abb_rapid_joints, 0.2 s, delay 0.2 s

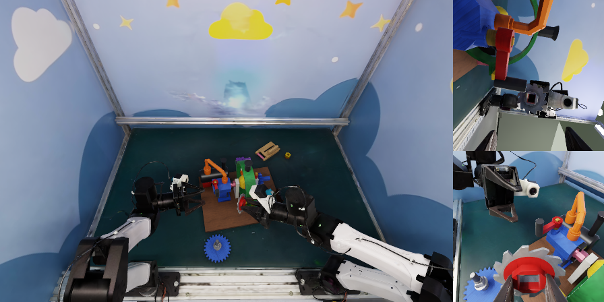R joints 46 57 30 7 -18 -7, 199 -19 203, 39 86 -32, 91 -41 0, 29. L joints 0 72 19 41 79 -89, 235 134 188, 17 -98 -5, 18 -2 98, 64. Camera -132 60 879, 64 -2 -77, -1 -100 2
T_ROB_R: MoveAbsJ [46.3,57.3,30.0,7.0,-18.4,-6.6], vmax, fine, tool0;
T_ROB_R: g_MoveTo 29.3;
T_ROB_L: MoveAbsJ [-0.2,72.3,19.2,40.8,78.8,-88.6], vmax, fine, tool0;
T_ROB_L: g_MoveTo 64.1;

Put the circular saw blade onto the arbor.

T_ROB_R: MoveAbsJ [42.9,57.5,24.1,32.8,-22.4,-10.5], vmax, fine, tool0;
T_ROB_R: g_MoveTo 16.5;
T_ROB_L: MoveAbsJ [-14.9,60.0,33.3,11.3,64.9,-89.2], vmax, fine, tool0;
T_ROB_L: g_MoveTo 91.8;
